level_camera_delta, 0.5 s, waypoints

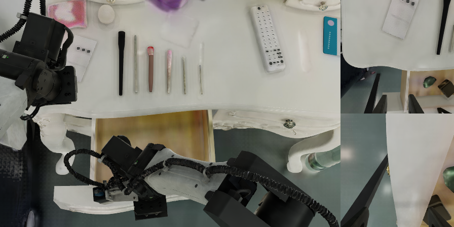R 52 917 132, 3 100 -6, -13 7 99, 70. L -140 766 319, 9 95 30, 99 -12 7, 25. Camera 895, 10 93 34, 99 -11 0

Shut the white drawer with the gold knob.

R498527508505499500501 L449454418522503484499
